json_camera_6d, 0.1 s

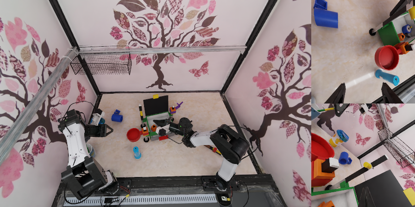R 0 110 813, -92 -29 24, 21 -93 -31, 0. L -280 157 763, 46 19 87, 89 -10 -45, 55. Camera 888, -1 -64 -77
{"right": {"position": [0.000, 0.110, 0.813], "rotation": [-0.317, 0.235, -0.919, 0.213, -0.926, -0.311], "gripper": 0.000}, "left": {"position": [-0.280, 0.157, 0.763], "rotation": [0.002, -0.977, 0.211, 0.888, -0.096, -0.449], "gripper": 0.055}}

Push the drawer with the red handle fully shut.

{"right": {"position": [0.022, 0.129, 0.806], "rotation": [-0.391, 0.015, -0.920, 0.394, -0.901, -0.182], "gripper": 0.000}, "left": {"position": [-0.280, 0.157, 0.763], "rotation": [0.003, -0.977, 0.211, 0.888, -0.094, -0.450], "gripper": 0.054}}
